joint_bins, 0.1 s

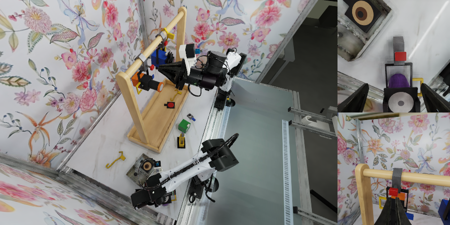R joints 74 109 118 14 59 -21, 277 125 538, 96 21 20, 21 -98 2, 8. L joints 45 82 54 -65 10 105, 171 437 90, 8 -15 -98, -87 -50 1, 90. Camera 92 508 883, 22 -52 -83, -92 -38 -1

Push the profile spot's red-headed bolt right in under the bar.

126 131 132 126 127 129 20 128 128 128 128 128 128 248
